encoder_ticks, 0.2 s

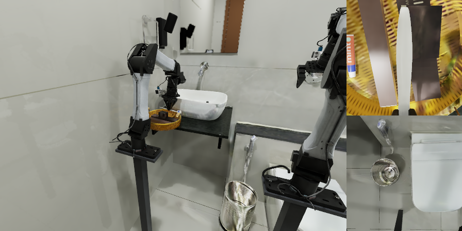R joints -12 78 98 -83 -7 -11, 282 -350 307, 47 2 -88, 2 -100 -2, 95. L joints -8 98 77 -67 -10 -82, 320 296 112, 6 17 -98, 96 -28 1, 10. Camera -502 -73 429, 86 36 -38, 39 -92 0
1908,2931,3160,1106,1970,1917,95,1962,3168,2928,1289,1938,1119,10

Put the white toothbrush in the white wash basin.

1908,2931,3160,1106,1970,1917,95,1886,3205,3020,1203,1938,1023,7
